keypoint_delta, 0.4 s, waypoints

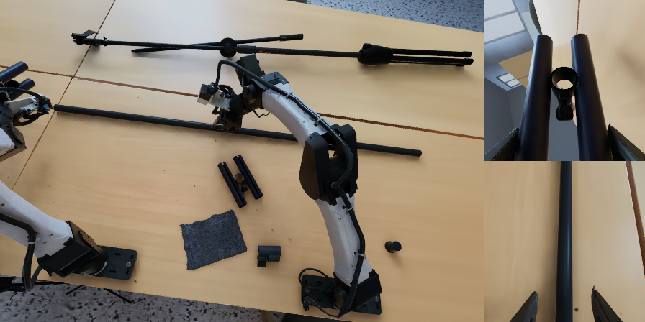R -28 658 439, -66 75 5, 8 0 100, 50. L -619 601 447, -53 30 79, -10 91 -41, 82. Camera 716, 7 91 42, 100 -8 0

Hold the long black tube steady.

R494538501500499505501500496 L500500500503462517496538483
